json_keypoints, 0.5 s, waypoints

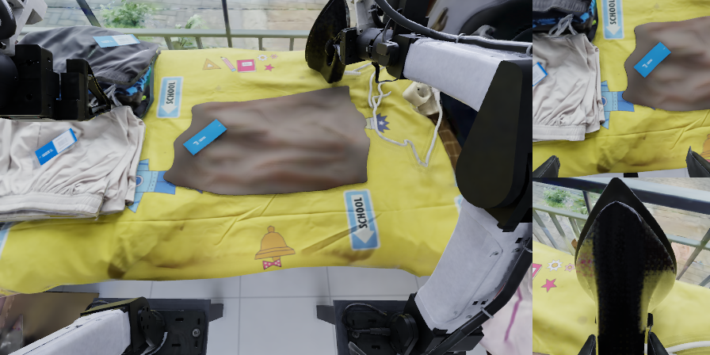R 598 -160 134, 80 29 -53, 33 -94 -3, 35. L 275 268 299, 44 -3 -90, -1 -100 3, 92. Camera 56 14 562, 41 1 -91, 1 -100 -1
{"right": {"points": [502.5, -195.2, 197.4, 589.2, -134.0, 135.0, 607.4, -185.9, 133.6]}, "left": {"points": [222.1, 272.3, 407.0, 274.3, 212.5, 301.1, 275.9, 324.3, 297.9]}}

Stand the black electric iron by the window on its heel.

{"right": {"points": [509.6, -190.6, 187.8, 603.1, -149.4, 124.2, 609.2, -168.4, 123.9]}, "left": {"points": [222.0, 272.3, 407.1, 274.3, 212.5, 301.2, 275.9, 324.3, 297.9]}}
